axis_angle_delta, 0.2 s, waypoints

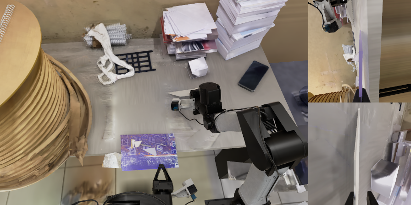R 448 -152 38, 80 11 -58, 58 6 81, 18. L 158 11 26, 99 -7 -14, -14 9 -99, 3. Camera -8 40 803, 49 -3 -87, -9 -100 -1

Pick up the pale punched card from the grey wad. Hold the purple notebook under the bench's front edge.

right position: -0.9 0.2 -1.0; rotation: 0.55 0.43 0.71 0.7; gripper: 2.8
left position: 4.0 -2.8 1.6; rotation: -0.88 0.03 -0.48 6.0; gripper: 0.0
